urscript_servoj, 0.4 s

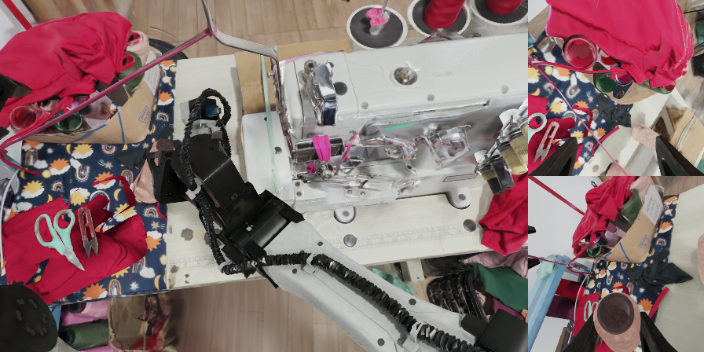R joints 46 104 68 11 -3 44, 365 204 173, 59 69 -42, 34 -68 -65, 38. L joints 37 115 123 -72 20 -23, 411 420 237, 54 -3 -84, 68 -57 46, 71. Camera 133 36 649, 40 2 -92, 2 -100 -1
servoj([0.8114, 1.8111, 1.1923, 0.1870, -0.0546, 0.7646]) # right
rq_move(152) # right
servoj([0.6399, 2.0073, 2.1517, -1.2537, 0.3545, -0.4012]) # left
rq_move(62) # left

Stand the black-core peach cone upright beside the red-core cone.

servoj([0.8508, 1.8395, 1.2781, -0.1065, 0.1843, 0.6322]) # right
rq_move(255) # right
servoj([0.5082, 2.1973, 2.2792, -1.1585, 0.0267, -0.3087]) # left
rq_move(63) # left
